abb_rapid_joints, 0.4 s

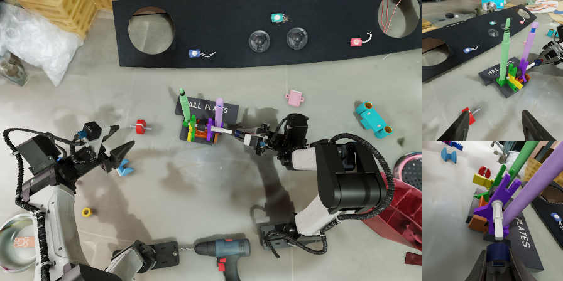R joints -7 107 29 41 -66 -63, 337 -119 71, 44 87 -24, 84 -29 46, 24. L joints 26 80 56 -37 67 59, 327 220 225, 58 -74 -34, -79 -61 -1, 59. Camera 87 17 829, 30 -5 -95, -15 -99 0
T_ROB_R: MoveAbsJ [-7.4,106.8,29.0,40.9,-66.1,-63.1], vmax, fine, tool0;
T_ROB_R: g_MoveTo 24.3;
T_ROB_L: MoveAbsJ [26.5,79.8,55.7,-37.0,67.0,59.4], vmax, fine, tool0;
T_ROB_L: g_MoveTo 59.5;

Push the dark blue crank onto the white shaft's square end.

T_ROB_R: MoveAbsJ [-6.5,108.4,28.5,46.6,-65.9,-61.4], vmax, fine, tool0;
T_ROB_R: g_MoveTo 0.0;
T_ROB_L: g_MoveTo 60.1;
